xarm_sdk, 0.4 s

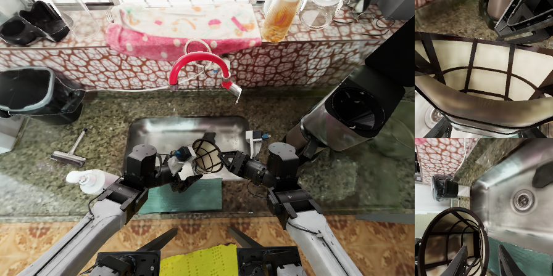R 323 -90 167, 53 71 -47, -1 -55 -84, 38. L 300 9 129, 31 -80 -51, -89 -43 13, 73. Camera 172 -26 679, 39 -2 -92, -3 -100 1
right.set_servo_cartesian([322.7, -90.0, 166.7, -119.2, -16.6, -27.8])
right.set_gripper_position(337)
left.set_servo_cartesian([300.0, 9.1, 129.3, 166.0, -58.0, -52.3])
left.set_gripper_position(654)

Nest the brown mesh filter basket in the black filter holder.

right.set_servo_cartesian([339.9, -84.1, 159.4, -119.0, -16.4, -30.4])
right.set_gripper_position(342)
left.set_servo_cartesian([300.0, 9.1, 128.9, 166.0, -58.0, -52.3])
left.set_gripper_position(292)
